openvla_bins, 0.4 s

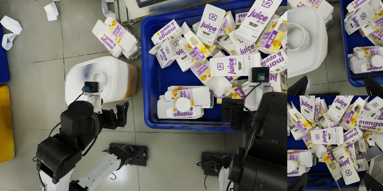R 270 6 486, 35 -50 79, 92 1 -39, 95. L -99 25 643, 36 -48 80, 92 6 -38, 95. Camera 854, -37 3 -93

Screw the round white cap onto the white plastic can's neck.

128 128 128 128 128 128 255 192 133 130 126 127 119 255
